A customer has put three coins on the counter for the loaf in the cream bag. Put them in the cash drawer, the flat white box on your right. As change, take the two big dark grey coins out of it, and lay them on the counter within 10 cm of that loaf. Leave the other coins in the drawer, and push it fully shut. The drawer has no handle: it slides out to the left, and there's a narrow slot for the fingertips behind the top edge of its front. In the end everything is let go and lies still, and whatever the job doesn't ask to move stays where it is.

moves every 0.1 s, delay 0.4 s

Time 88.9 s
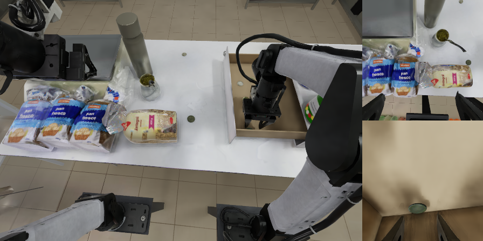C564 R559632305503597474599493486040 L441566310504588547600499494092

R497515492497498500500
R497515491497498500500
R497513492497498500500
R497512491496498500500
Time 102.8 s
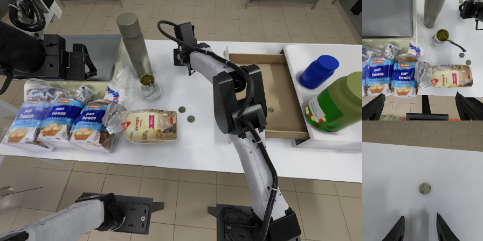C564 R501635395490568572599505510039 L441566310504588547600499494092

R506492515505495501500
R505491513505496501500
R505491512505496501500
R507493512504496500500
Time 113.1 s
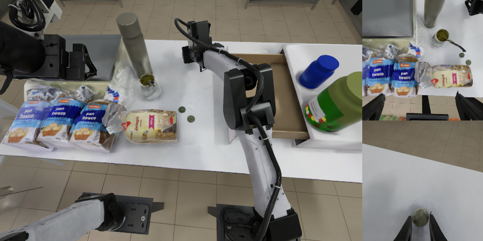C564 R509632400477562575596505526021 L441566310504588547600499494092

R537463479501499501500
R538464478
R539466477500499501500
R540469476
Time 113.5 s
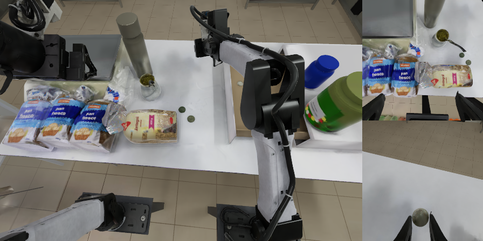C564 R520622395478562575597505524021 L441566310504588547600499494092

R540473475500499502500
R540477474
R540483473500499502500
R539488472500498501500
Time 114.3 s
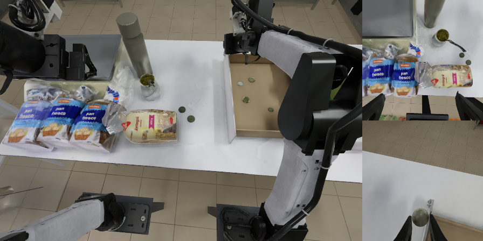C564 R545611384480564574598505522021 L441566310504588547600499494092

R522521478
R518521480500498502500
R512511485
R508512488
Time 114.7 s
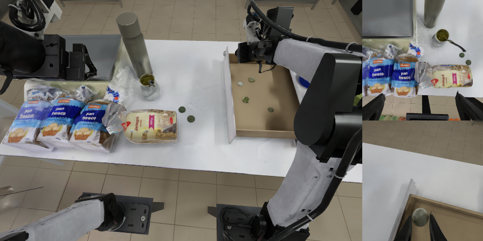C564 R556617377481566573598505521021 L441566310504588547600499494092

R506515489
R506521487
R507523487
R506519489
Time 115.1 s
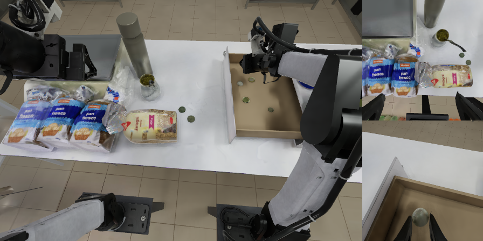C564 R561624373481567572598504521021 L441566310504588547600499494092

R504521489497500502500
R503524490497500502500
R503527489496500502500
R503528489496500502500
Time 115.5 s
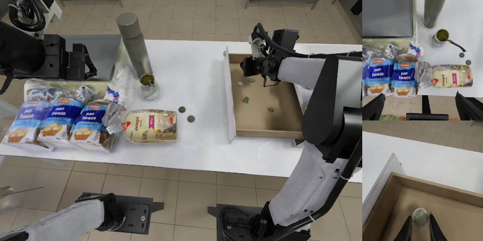C564 R562626373481564574597503522021 L441566310504588547600499494092

R503527489496500502500
R503523489496500502500
R503522489496500502500
R503520490497500502500
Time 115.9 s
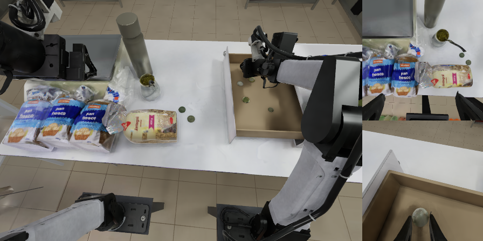C564 R562628373481564575597503522021 L441566310504588547600499494092

R503519490497500502514
R503519489496500502513
R503518489496500503507
R503517489496500503500
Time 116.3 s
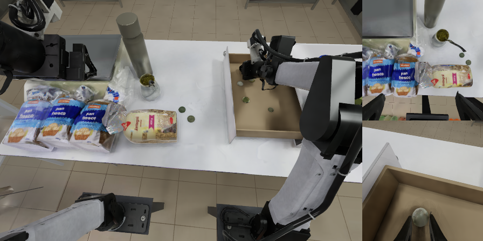C564 R562630373481564574597503522021 L441566310504588547600499494092

R503514491497500502500
R502507495
R500502498
hold
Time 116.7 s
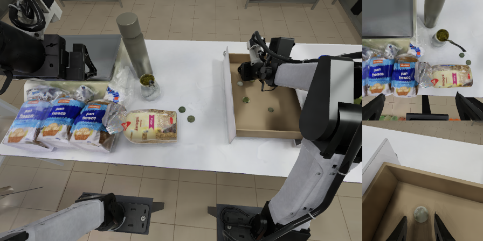C564 R562632372481565574597504522033 L441566310504588547600499494092

hold
hold
hold
R500486499
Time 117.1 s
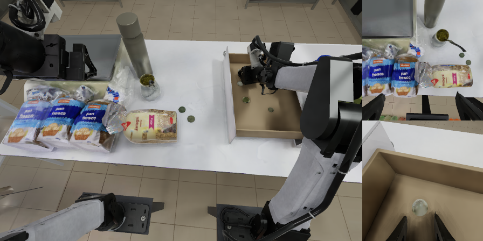C564 R563635370480566572597505522033 L441566310504588547600499494092

R500472499
R496453497498501497500
R492433497499502495500
R486420499500504488500
R488424509506504488500
R481424507506504485500
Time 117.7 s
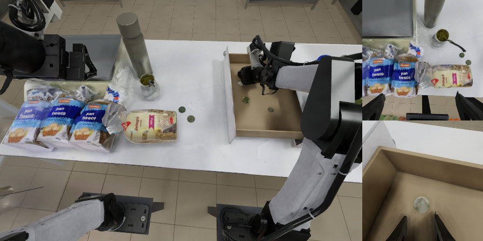C564 R562635368479569569597507522033 L441566310504588547600499494092

R478439497499507484500
R475445490495510481500
R472448492497512479500
R474453492498513479500
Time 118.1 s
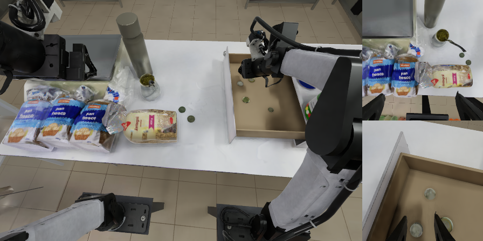C564 R559623364484577562598503521033 L441566310504588547600499494092

R477463490498516479500
R479472490497517479500
R480486489495518479500
R479500489493519479500
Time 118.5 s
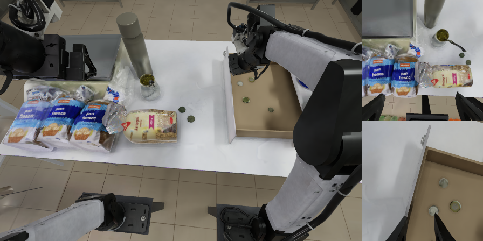C564 R548617358500588548598490519033 L441566310504588547600499494092

R481508488493520480500
R482509490495520480500
R486512491497519482500
R488515493499518483500
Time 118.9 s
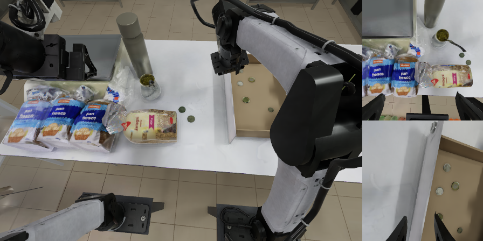C564 R538613351522591534595472512033 L441566310504588547600499494092

R500518497503514488500
R509519503507509492500
R525507503507505494500
R537496499504502495500
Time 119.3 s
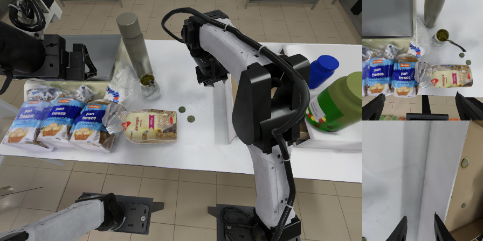C564 R532622343544589511589456505033 L441566310504588547600499494092

R547483501505502496500
R551470504507500497500
R552465504507499495500
R558467503506499493500
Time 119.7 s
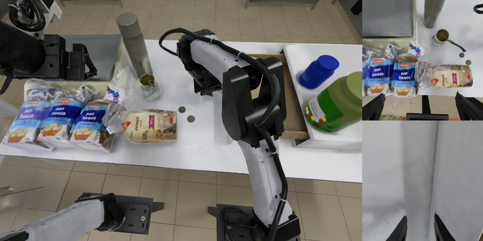C564 R534634341550586506587450499033 L441566310504588547600499494092

R563468502505499492500
R565468502505499491500
R564468502505499491500
R563468502505499490500
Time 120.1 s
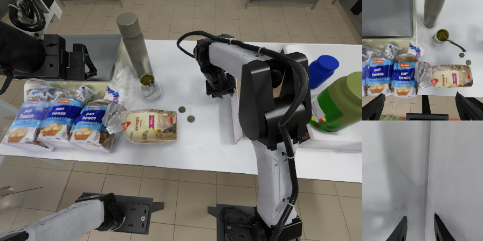C564 R545636340546589506589454497033 L441566310504588547600499494092

R562469501505499491500
R561469500505499491500
R561469500504500491500
R559469500504500490500
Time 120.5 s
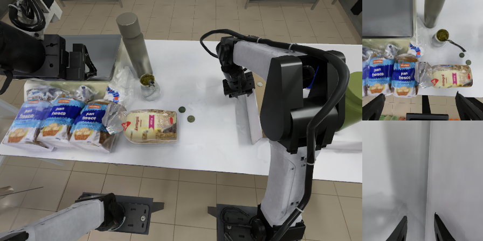C564 R560636340545589506589455497033 L441566310504588547600499494092

R547469500504500490500
R542469500504500491500
R538469500504500491500
R537469500505500491500
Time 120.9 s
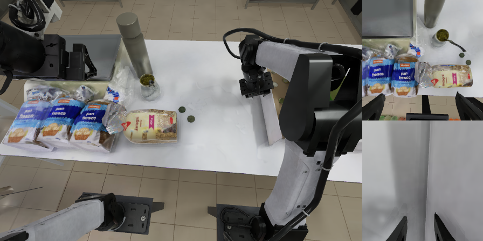C564 R574636339545589507589455497033 L441566310504588547600499494092

R536469500505501491500
R530469500505501491500
R527469501505502492500
R525469501505502492500
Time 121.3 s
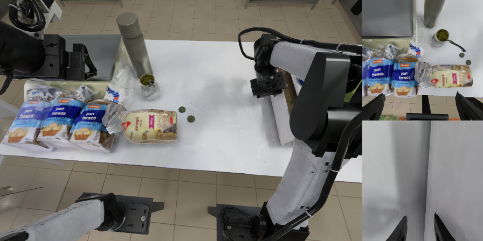C564 R583635339545589507589455498033 L441566310504588547600499494092

R525469501505502492500
R526469501505502492500
R527469501505503492500
R528469501505503492500
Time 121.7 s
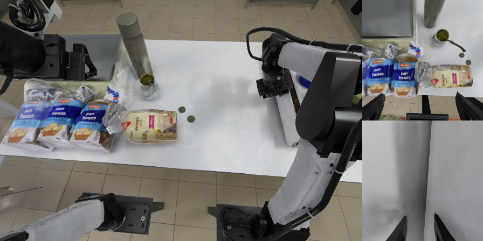C564 R588635338545589507589455499033 L441566310504588547600499494092

R525469501506503492500
R522469502506503491500
R520469502506503491500
R518469502505503491500
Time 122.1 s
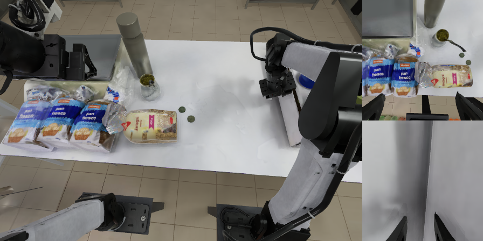C564 R590635338545589507589455500033 L441566310504588547600499494092

R517469502505503491500
R517469502506503491500
R517471502505503492500
R515477501504502493500
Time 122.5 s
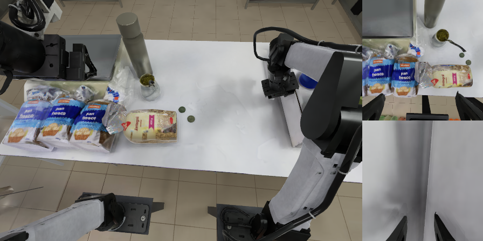C564 R592635338545589507589455500033 L441566310504588547600499494092

R512487500502502495500
R509493500500502495500
R509494500500502495500
R509494500500502495500
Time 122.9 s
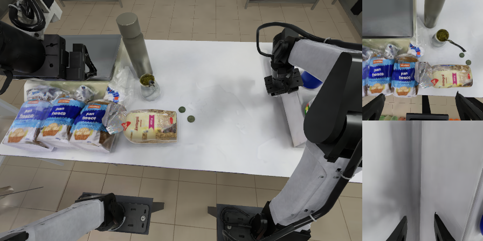C564 R594630338548587510588452497033 L441566310504588547600499494092

R509494500500502495500
R509493500500502495500
R509494500500502495500
R509494500500502496500
R508494500500502496500
R508494500500502496500
R508494500500502496500
R508494500500502496500
R498491501500502496500
R488489502500502496500
R477486502501502497505
R465486503502501499505
R456485503503500505507
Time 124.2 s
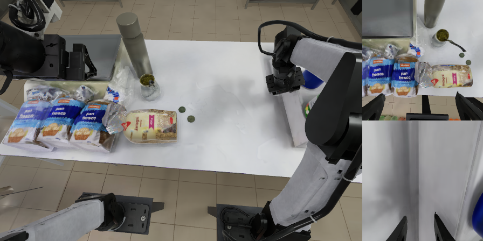C564 R594629338548587510588452497033 L441566310504588547600499494092

R449485504504499510500
R442485504505498516509
R440486502504497520507
R439487500504497523510
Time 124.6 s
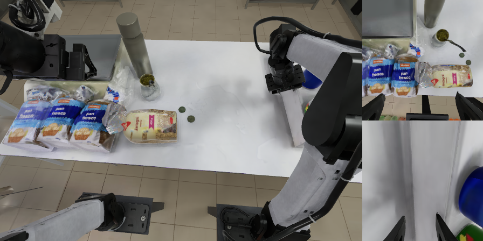C564 R593624336556583506583445495039 L441566310504588547600499494092

R437488500504497525507
R438490499504497525509
R438493499503496525506
R447499501502496522500
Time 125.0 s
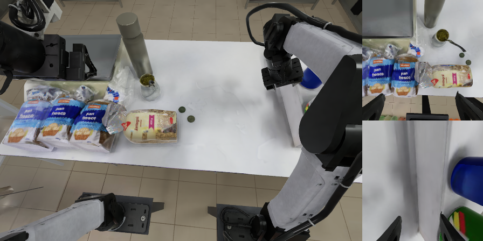C564 R586616335553584506585447493050 L441566310504588547600499494092

R455505503501496518500
R460509502500496516500
R462510501499496514500
R463510501499496514500
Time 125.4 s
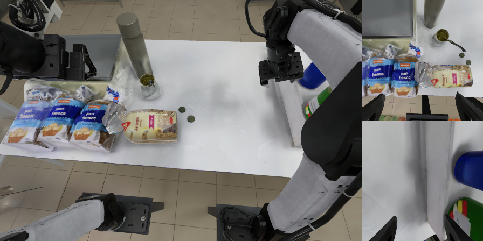C564 R578609334544589509590457491060 L441566310504588547600499494092

R464510501499496513500
R468509502499496512500
R477508501499497510500
R485506501499498509500
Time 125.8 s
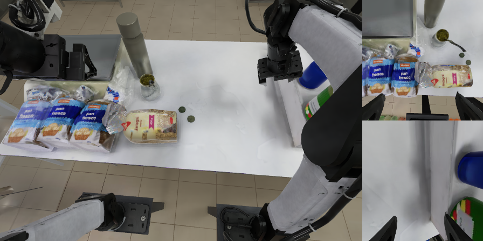C564 R576609334541591510591460490060 L441566310504588547600499494092

R490505501500499506500
R494504500500500504500
R497504500
R499503500
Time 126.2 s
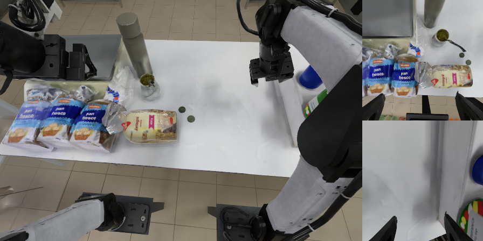C564 R569610334534593511594466493060 L441566310504588547600499494092

R500502500
R501502500
R501502500
R501502500
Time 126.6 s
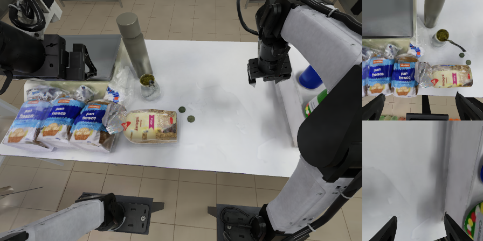C564 R567610334530595512595471493060 L441566310504588547600499494092

R501502500
R501502500
R501502500
R501502499
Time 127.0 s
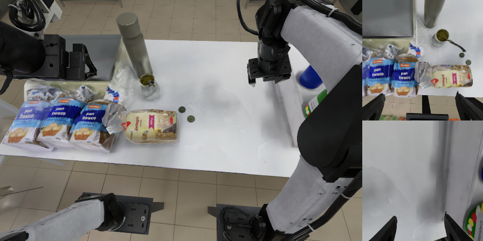C564 R567610334530595512595471493060 L441566310504588547600499494092

R501502499
R501502499
R501502499
R501502499
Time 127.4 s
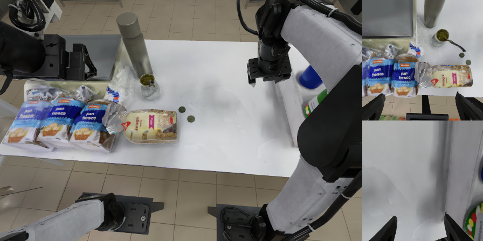C564 R567610335530595512595471493060 L441566310504588547600499494092

R501502499
R501502499
R501502499
R500502499
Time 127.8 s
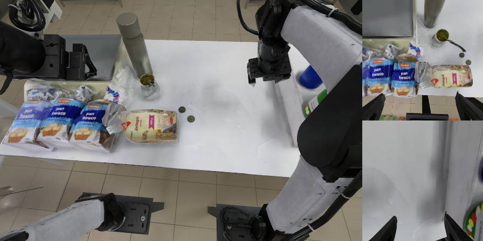C564 R567610335530595512595471493060 L441566310504588547600499494092

R500502499
done
